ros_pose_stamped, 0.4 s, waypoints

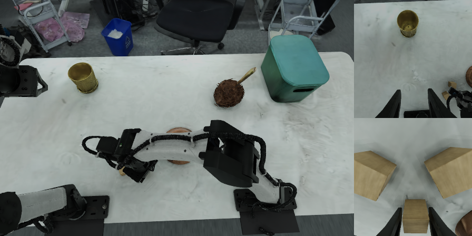R 112 93 17, -1 -1 -100, 80 -61 0, 40. L 274 344 298, 46 -3 -89, -4 -100 1, 39. Camera -59 -8 728, 46 -3 -89, -4 -100 1
right_pose: {position: {x: 0.1116, y: 0.0933, z: 0.0170}, orientation: {x: 0.896, y: 0.444, z: -0.006, w: 0.002}}
right_gripper: {position: 0.0399}
left_pose: {position: {x: 0.2736, y: 0.3441, z: 0.2976}, orientation: {x: 0.972, y: -0.018, z: 0.235, w: 0.011}}
left_gripper: {position: 0.0392}

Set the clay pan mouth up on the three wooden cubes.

right_pose: {position: {x: 0.1126, y: 0.0944, z: 0.0992}, orientation: {x: 0.896, y: 0.444, z: -0.007, w: 0.004}}
right_gripper: {position: 0.0401}
left_pose: {position: {x: 0.2737, y: 0.3441, z: 0.2977}, orientation: {x: 0.972, y: -0.018, z: 0.235, w: 0.011}}
left_gripper: {position: 0.0400}
